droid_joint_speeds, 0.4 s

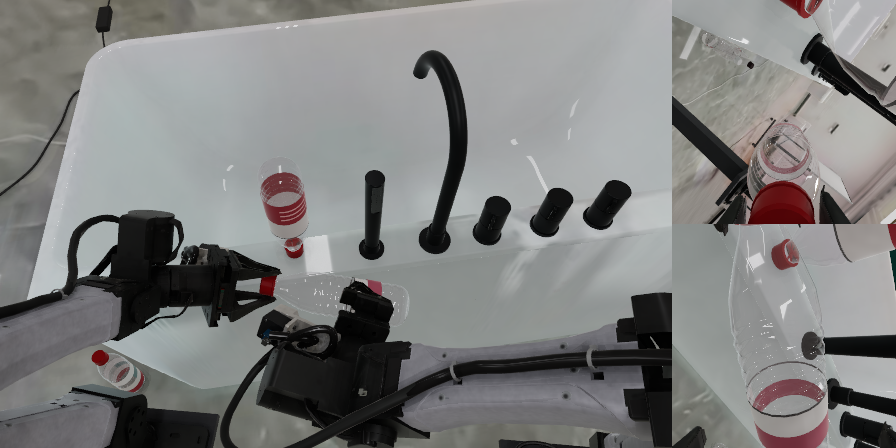R joints 83 100 60 -30 53 -3, 175 25 675, 81 12 -57, 58 -30 76, 91. L joints -6 69 18 3 54 -79, 224 147 658, 31 -85 -44, 62 -17 77, 39. Camera -84 -4 1285, 56 8 -83, 9 -100 -4

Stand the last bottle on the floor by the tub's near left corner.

[-0.05, -0.09, -0.01, 0.26, -0.11, 0.15, 0.00, 0.07, -0.27, 0.12, -0.92, -0.45, 0.65, 0.70]
